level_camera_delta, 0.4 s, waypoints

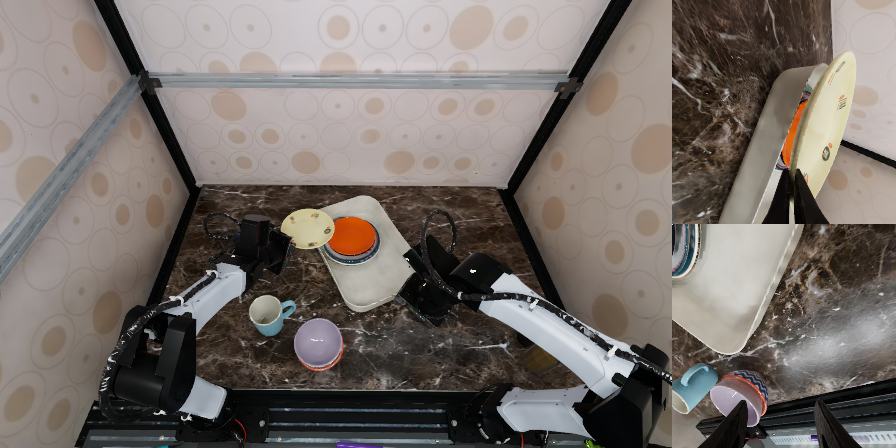R 163 706 330, -28 94 20, 76 34 -56, 50. L -118 733 525, 39 62 68, 31 -79 54, 5. Camera 874, 0 77 63, 100 0 0

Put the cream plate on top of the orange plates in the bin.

R420526455496490494501 L591509541505508499495
